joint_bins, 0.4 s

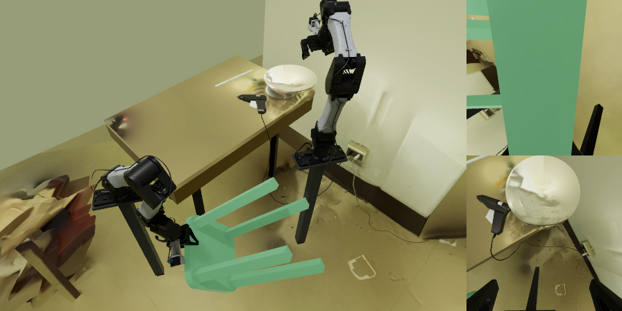R joints -13 76 98 -83 -5 -12, 278 -448 1004, 49 -1 -87, 1 -100 2, 95. L joints -140 143 24 59 -22 61, -172 169 531, -11 -59 -80, 21 77 -60, 30. Camera -777 97 1610, 69 -12 -72, -21 -98 -4

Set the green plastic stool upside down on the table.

128 128 128 128 128 128 255 122 94 112 130 110 113 0
